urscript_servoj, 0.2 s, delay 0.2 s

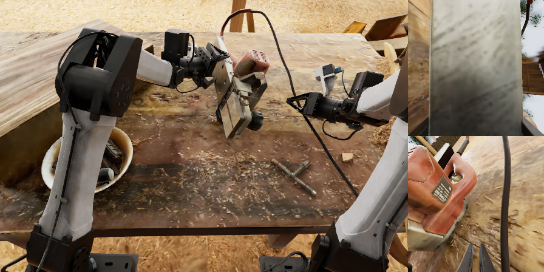R joints -23 119 61 9 -62 -5, 454 -265 64, 64 68 -36, 40 -69 -60, 10. L joints -17 138 95 22 36 -69, 575 -56 98, 54 -79 -30, 5 -32 95, 79. Camera -77 1 542, 63 -1 -77, 1 -100 2
servoj([-0.4089, 2.0708, 1.0637, 0.1489, -1.0783, -0.0957]) # right
rq_move(228) # right
servoj([-0.3030, 2.4153, 1.6570, 0.3843, 0.6249, -1.2071]) # left
rq_move(43) # left

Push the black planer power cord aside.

servoj([-0.3067, 2.3778, 1.4322, 0.3393, -1.2696, 0.4143]) # right
servoj([-0.3021, 2.4183, 1.6559, 0.3814, 0.6327, -1.2003]) # left
rq_move(152) # left
